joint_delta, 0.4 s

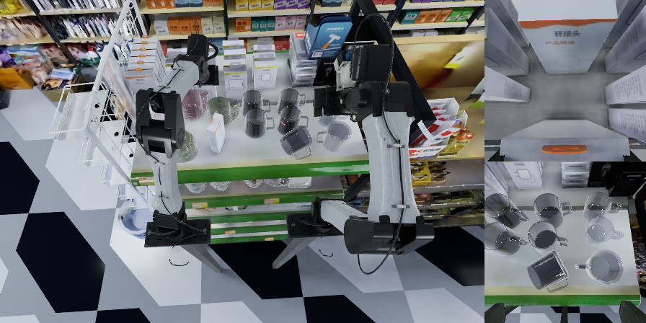R joints -5 61 79 -69 -4 -4, 259 -241 296, 64 1 -77, 1 -100 -1, 92. L joints -12 121 102 -33 -7 -9, 545 134 130, 62 0 -79, -1 -100 -1, 69. Camera -188 23 827, 47 -2 -88, -6 -100 -1

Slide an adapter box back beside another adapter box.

R500500500500500500501 L509594683428504502494
